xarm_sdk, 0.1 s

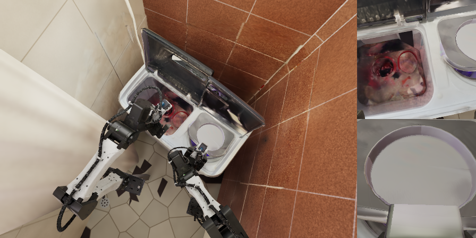R 264 -97 454, 74 -27 -62, -32 -95 4, 61. L 322 116 638, 55 -33 -77, -51 -86 0, 94. Camera 131 -22 1392, 27 9 -96, 32 -95 0
right.set_servo_cartesian([263.5, -97.2, 453.8, 176.7, -51.6, -15.9])
right.set_gripper_position(547)
left.set_servo_cartesian([321.7, 115.7, 637.7, 179.8, -39.5, -30.6])
left.set_gripper_position(847)

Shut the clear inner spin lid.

right.set_servo_cartesian([260.3, -98.3, 439.5, 179.5, -53.7, -19.6])
right.set_gripper_position(524)
left.set_servo_cartesian([321.6, 115.6, 637.6, 179.8, -39.4, -30.5])
left.set_gripper_position(850)
